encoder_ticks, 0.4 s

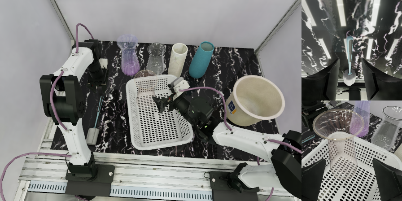R joints 47 87 38 44 3 -2, 313 22 198, 71 70 -7, 70 -71 3, 85. L joints 2 122 100 -70 0 1, 370 321 82, 0 0 -100, 1 -100 0, 38. Camera -38 57 810, 45 1 -89, 6 -100 2
2579,3041,2485,2553,2080,2030,85,2067,3431,3191,1257,2051,2060,38

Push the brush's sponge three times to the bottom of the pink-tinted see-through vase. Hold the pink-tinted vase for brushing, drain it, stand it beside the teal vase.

2594,3099,2517,2525,2065,2044,85,2067,3431,3191,1257,2051,2060,38
